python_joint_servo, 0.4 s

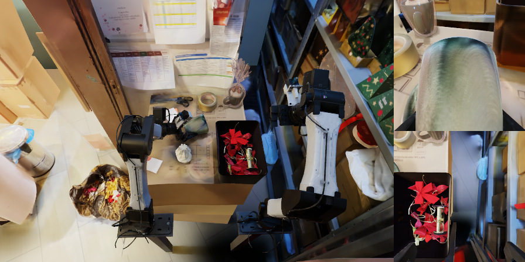R joints -13 77 98 -84 -5 -12, 277 -279 308, 46 -1 -89, 0 -100 1, 95. L joints -6 124 62 17 58 43, 433 44 40, 29 -88 -37, -96 -29 -4, 78. Camera -172 39 921, 55 -1 -83, -2 -100 0
right.servo_j([-0.226, 1.349, 1.711, -1.463, -0.093, -0.212])
right.gripper.move(0.095)
left.servo_j([-0.097, 2.161, 1.074, 0.301, 1.021, 0.748])
left.gripper.move(0.078)

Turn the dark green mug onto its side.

left.servo_j([-0.097, 2.160, 1.077, 0.293, 1.034, 0.755])
left.gripper.move(0.037)
